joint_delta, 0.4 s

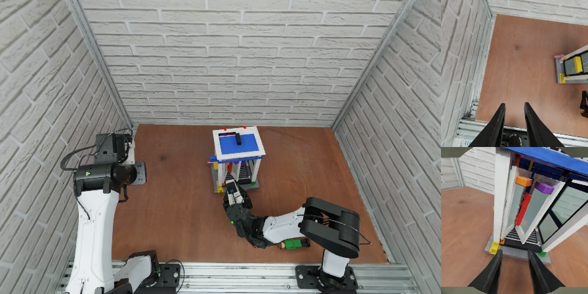R joints 67 106 40 42 54 6, 287 14 114, 95 17 -25, 23 -95 23, 39. L joints 8 63 79 -73 0 0, 247 340 291, 54 7 -84, 14 -99 1, 28. Camera -121 68 897, 62 0 -78, 1 -100 1

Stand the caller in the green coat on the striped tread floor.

R494424529240400421501 L500500500500500500499
